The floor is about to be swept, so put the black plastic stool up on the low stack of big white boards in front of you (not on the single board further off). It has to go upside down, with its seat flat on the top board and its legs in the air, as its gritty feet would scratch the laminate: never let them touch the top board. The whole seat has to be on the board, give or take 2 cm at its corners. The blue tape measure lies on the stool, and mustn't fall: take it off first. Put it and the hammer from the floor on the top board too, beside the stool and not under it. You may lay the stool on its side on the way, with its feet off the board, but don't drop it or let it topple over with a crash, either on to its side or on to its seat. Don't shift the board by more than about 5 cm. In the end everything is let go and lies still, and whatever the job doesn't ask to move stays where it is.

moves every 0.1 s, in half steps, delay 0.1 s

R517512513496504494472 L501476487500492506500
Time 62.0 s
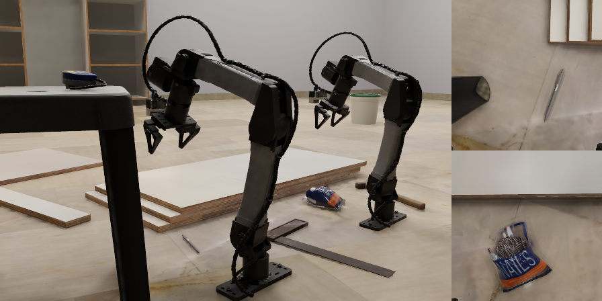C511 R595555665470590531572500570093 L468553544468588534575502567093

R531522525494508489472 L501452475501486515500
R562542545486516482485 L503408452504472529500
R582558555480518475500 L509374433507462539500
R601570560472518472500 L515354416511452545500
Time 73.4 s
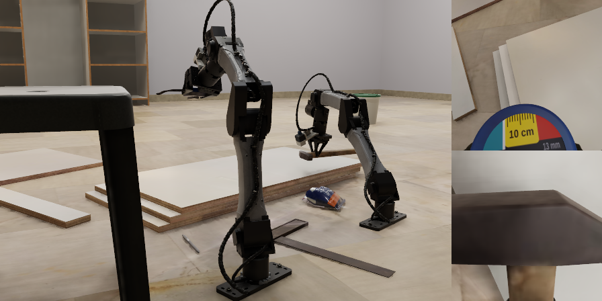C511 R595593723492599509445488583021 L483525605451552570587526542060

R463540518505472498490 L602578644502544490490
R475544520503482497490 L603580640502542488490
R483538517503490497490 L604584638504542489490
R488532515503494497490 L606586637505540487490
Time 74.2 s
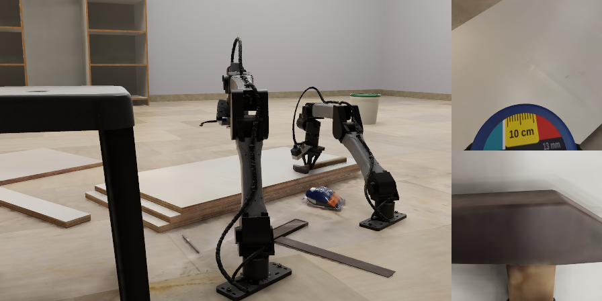C511 R590606726495600506433492574021 L512552640487558580599516504060

R488500504 L613586620519534484490
R489500502 L613592618519532484490
R488500504 L617592615522532483490
R488500504 L619586614526532482490
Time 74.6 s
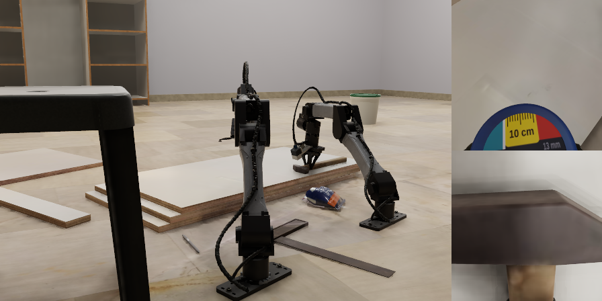C511 R590606726495600506433492574021 L527569655503556583599510490060

R489500502 L623578609531532482490
R489500502 L625570605535532481490
R489500502 L618568594537530482490
R489500502 L610570587537526482490
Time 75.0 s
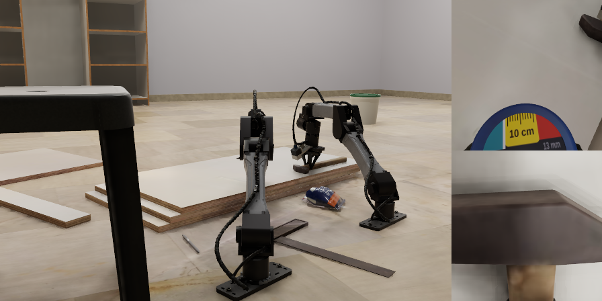C511 R590606726495600506433492574021 L542588669518550585597506476060

R488500504 L584566571529520485490
R488500504 L561560560524512488490
R489500502 L541544544519508490490
R489500502 L530530535514506490490
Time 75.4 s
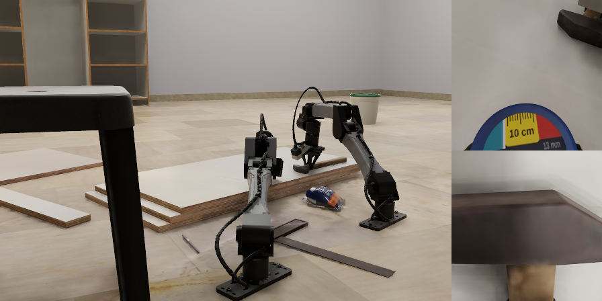C511 R590606726495600506433492574021 L552603679526541587595505469060

R488500504 L526512523512504492490
R489500502 L525502514509504493490
R489500502 L524502505505504493490
R489500502 L524500505507504494490
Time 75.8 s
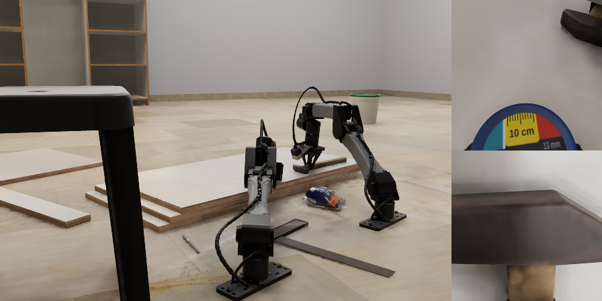C511 R590606726495600506433492574021 L553606682527538588595505469060

R489500502 L524502505505504493490
R488500504 L522504504504504495490
R489500502 L523504502504504495490
R489500502 L523508502504504495490
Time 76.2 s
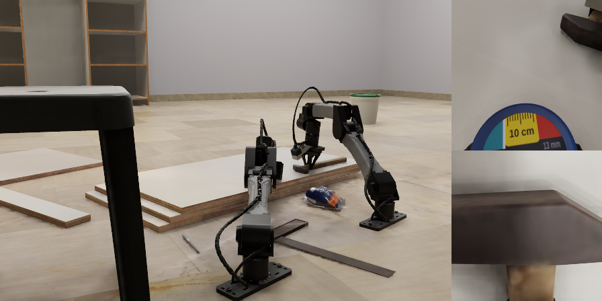C511 R590606726495600506433492574021 L553605682527537589595505469060

R488500504 L523510502502504494490
R489500502 L523512502502504494490
R489500502 L523510502502504494490
R489500502 L523510502502504494490
R488500504 L523510502502504494490
R488500504 L523510502502504494490
R488500504 L523510502502504494490
R488500504 L523510502504504495490
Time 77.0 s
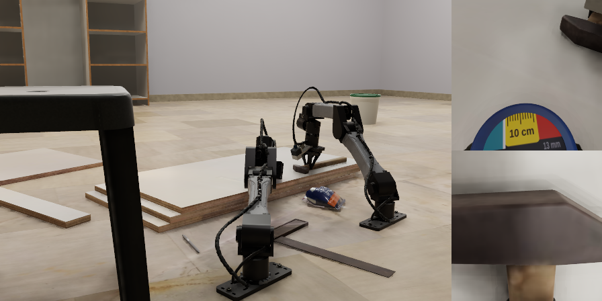C511 R590606726495600506433492574021 L553605682527537589595505469060

R489500502 L517508500503504497490
R489500502 L510502502
R490500503
R490500503 L497506501
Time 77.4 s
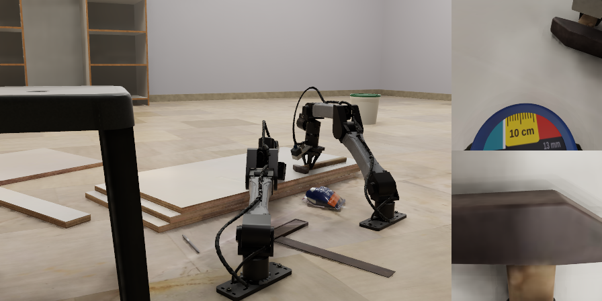C511 R590606726495600506433492574021 L556605682529535589595504468060

R490500503 L498506499
R490500503 L497506501
R490500503 L497506501
R490500503 L498508499
R490500503 L498508499
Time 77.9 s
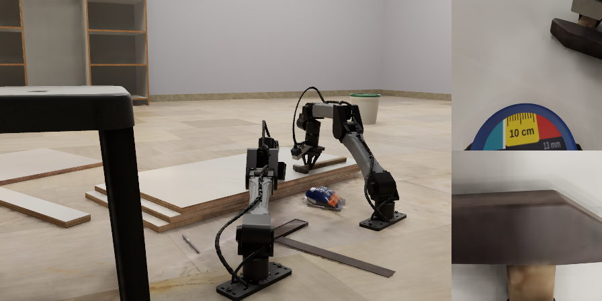C511 R590606726495600506433492574021 L556605683529535589595504468059

R490500503502498501531 L498508499498500499525
R490500503502498501531 L498508499498500499525
R490500503502498501525 L498508499498500499522
R497500497 L498510499
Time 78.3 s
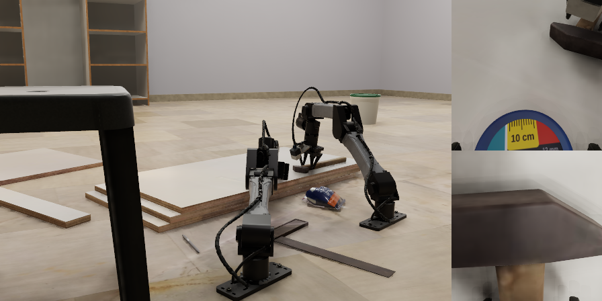C511 R588606727494599508432490573051 L556605683529534589595504468083

R500500496 L498512499
R502502494 L498512499
R504478491500502500500 L493494485
R505456487504504501500 L487478472
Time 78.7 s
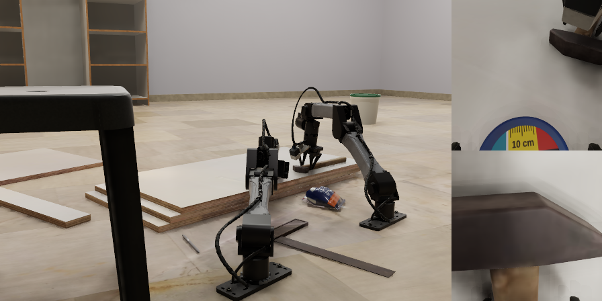C511 R588606727493599509432489573051 L556603683529533590595504468083

R511416472507514503500 L473440442491500501500
R517376455511524504500 L460366425498500499500
R527344429514540508500 L435346400493500495500
R536332407514552508500 L409344390492500493500
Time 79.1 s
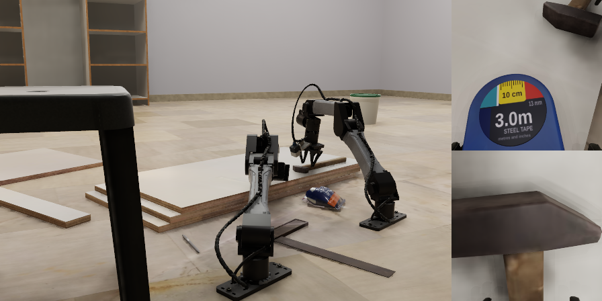C511 R589603726493599510435488575051 L555605675530541586594502466083

R540358400508556507500 L390376379485498490500
R539386410504556506500 L386418367476496489500
R532424429499548502500 L398450356471498487500
R528448438496540500500 L412464349470498484500
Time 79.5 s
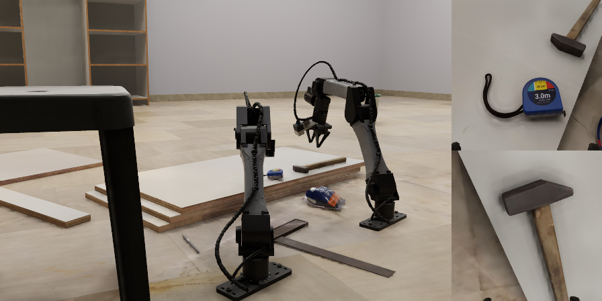C511 R594578712491598520456478587051 L538579658530542586595496469083

R521468457496528499500 L419458347476498484465
R519474467498518499500 L421452343480494484465
R515476478501512498500 L421448343485492484480
R513476482501508498500 L421450342489490483500
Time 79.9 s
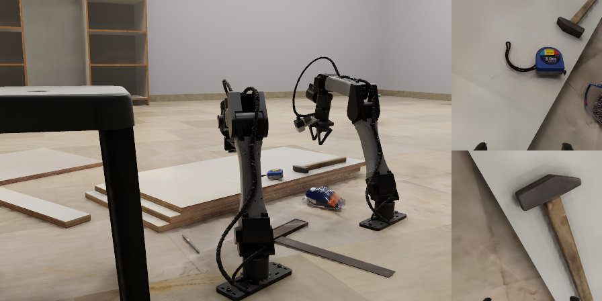C511 R595575708493598519467480592051 L523570637530547583595487473049

R513476483503506499500 L424456340492488482500
R511476483 L426464339494484483500
R510474485 L430468341498482484500
R510474485 L432470341499478487500
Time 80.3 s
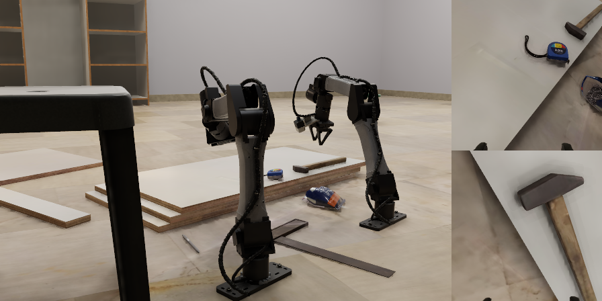C511 R596576708493598518468481593051 L508560615524544586597481483049

R510474485 L435472340502474488500
R510472485 L436476341505472491500
R510474485 L441484340507466494500
R510474485 L442488343508464495500
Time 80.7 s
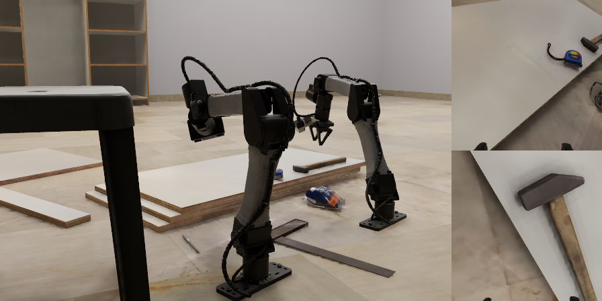C511 R596576707493598518468481593051 L496552595512538592598479496049

R510474485 L446492345511458500500
R512472485 L445494346512452502500
R510472485 L454500352511448506500
R509476486 L456502357512446509500
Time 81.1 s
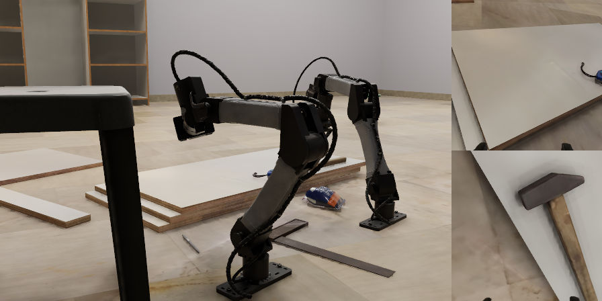C511 R596575707493598518468480593051 L482544568482527594596483524049

R509482488 L463508366509446510500
R508484490 L465514373506446511500
R508486490 L470514382506446513500
R508486490 L476512384505444515500
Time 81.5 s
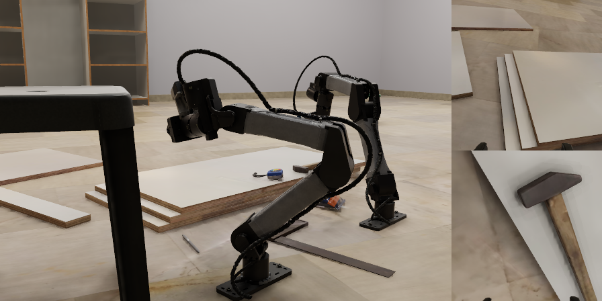C511 R596574707493598519468480593051 L475541549453517586586490549049

R508486490 L478514389502444516500
R508486490 L482512390502442518500
R508486490 L486510392500442517500
R508486490 L486510390500440517500
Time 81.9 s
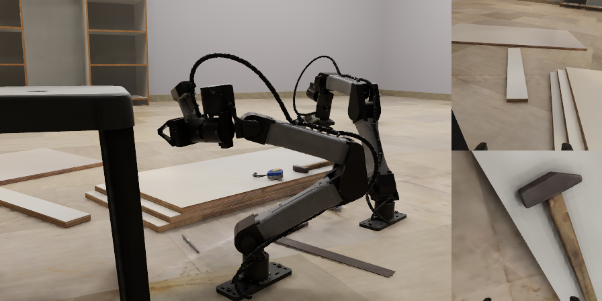C511 R596574707493598519468480593051 L470540530422506563563498578049

R508486490 L489508389498440516500
R508486490 L493510390498438516500
R508486490 L497510390496438516500
R505486491 L502510387494438515500
